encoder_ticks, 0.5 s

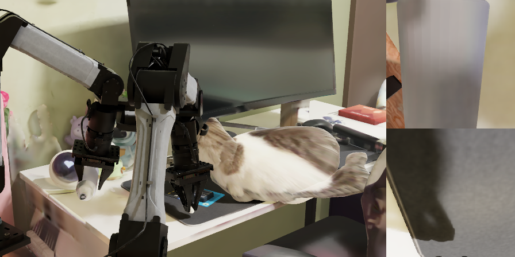R joints 30 122 90 -65 7 -42, 333 -61 32, -4 -15 -99, 95 -31 1, 15. L joints -30 94 61 -67 -12 -77, 221 142 68, -5 26 -96, 71 -67 -22, 40. Camera -550 -797 578, 73 61 -30, 64 -77 0
2386,3435,3077,1308,2122,1571,15,1708,3118,2743,1283,1917,1170,40

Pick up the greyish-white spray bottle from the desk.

2386,3449,3056,1323,2124,1571,12,1706,3161,2697,1385,1931,1148,36
